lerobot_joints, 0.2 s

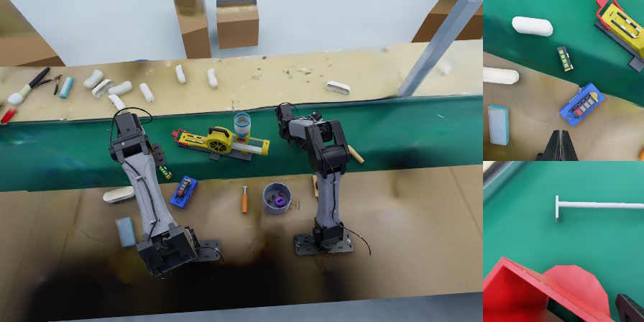R joints 11 122 76 -25 43 64, 447 -254 10, 35 -62 -70, -87 -50 0, 91. L joints 20 69 78 -77 1 1, 233 320 230, 34 13 -93, 34 -94 -1, 3. Camera -193 49 982, 48 -1 -88, -6 -100 -2
{"right_j1.pos": 11.4, "right_j2.pos": 121.8, "right_j3.pos": 75.8, "right_j4.pos": -24.8, "right_j5.pos": 43.2, "right_j6.pos": 63.9, "right_grip.pos": 99, "left_j1.pos": 20.5, "left_j2.pos": 68.7, "left_j3.pos": 77.9, "left_j4.pos": -76.8, "left_j5.pos": 0.6, "left_j6.pos": 0.6, "left_grip.pos": 3}

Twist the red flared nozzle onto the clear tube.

{"right_j1.pos": 11.3, "right_j2.pos": 122.0, "right_j3.pos": 74.9, "right_j4.pos": -23.7, "right_j5.pos": 43.1, "right_j6.pos": 63.9, "right_grip.pos": 99, "left_j1.pos": 20.5, "left_j2.pos": 68.7, "left_j3.pos": 77.9, "left_j4.pos": -76.8, "left_j5.pos": 0.6, "left_j6.pos": 0.6, "left_grip.pos": 2}
